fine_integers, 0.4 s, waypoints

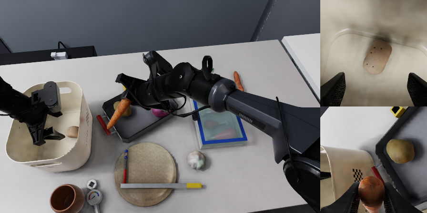R 396 7 165, 41 61 -68, -19 -68 -71, 27. L 382 229 89, 7 -33 -94, -98 -19 -1, 72. Camera 60 -30 639, 53 -7 -85, -14 -99 0
39642,667,16476,-23201,4303,-4045,2749,38240,22887,8870,22337,-18520,3942,7225

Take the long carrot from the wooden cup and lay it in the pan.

45193,-2591,13349,-21788,9468,-48,2133,38240,22900,8852,22341,-18526,3945,7242
